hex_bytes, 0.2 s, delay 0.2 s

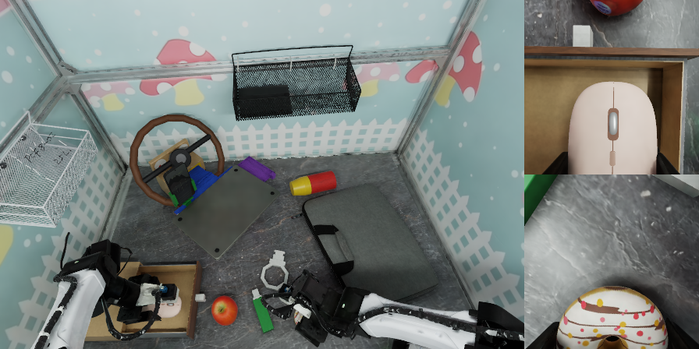R 97 840 187, -27 95 15, 52 1 86, 71. L -300 773 205, 39 92 1, 1 1 -100, 57. Camera 861, -3 77 64, 100 3 0

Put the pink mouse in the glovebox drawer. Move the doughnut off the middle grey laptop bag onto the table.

8088018028008008004E07FD7FC7FC800800800725
